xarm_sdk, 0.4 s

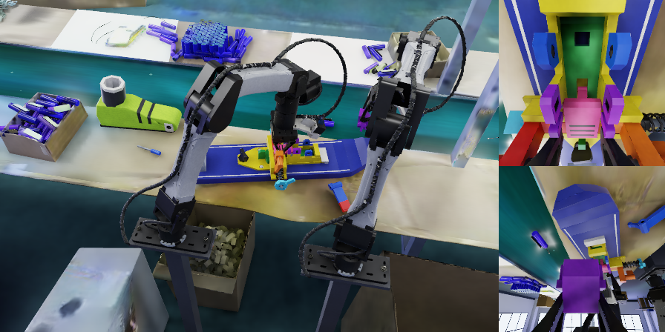R 358 -227 183, 6 48 -88, -99 11 -1, 34. L 304 -11 76, -1 7 -100, -97 -24 -1, 42. Camera -579 -89 970, 66 12 -74, 19 -98 0
right.set_servo_cartesian([358.1, -226.6, 183.2, -179.2, 28.7, -95.7])
right.set_gripper_position(310)
left.set_servo_cartesian([304.1, -10.7, 75.8, -179.5, 3.8, -75.8])
left.set_gripper_position(382)

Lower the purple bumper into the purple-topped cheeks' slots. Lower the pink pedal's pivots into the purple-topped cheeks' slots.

right.set_servo_cartesian([358.1, -226.5, 183.3, -179.2, 28.7, -95.7])
right.set_gripper_position(0)
left.set_servo_cartesian([303.2, -10.7, 90.0, -179.6, 3.6, -75.8])
left.set_gripper_position(438)
